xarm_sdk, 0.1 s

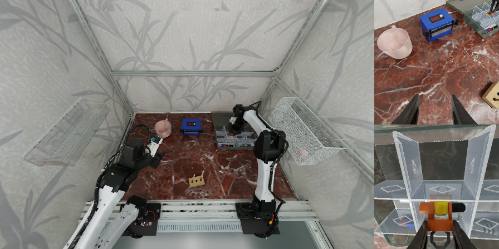R 453 -268 73, 3 8 -100, -4 -100 -8, 29. L 238 201 224, 66 -39 -64, -51 -86 -1, 39. Camera -45 55 798, 63 1 -77, 0 -100 -1
right.set_servo_cartesian([452.7, -267.7, 73.2, -175.6, -1.4, -2.2])
right.set_gripper_position(262)
left.set_servo_cartesian([237.9, 201.3, 224.3, -179.5, -50.4, -31.2])
left.set_gripper_position(361)

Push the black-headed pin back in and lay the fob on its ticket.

right.set_servo_cartesian([454.8, -267.1, 70.5, -175.6, -2.7, -1.6])
right.set_gripper_position(0)
left.set_servo_cartesian([238.1, 201.2, 224.4, -179.5, -50.4, -31.2])
left.set_gripper_position(369)
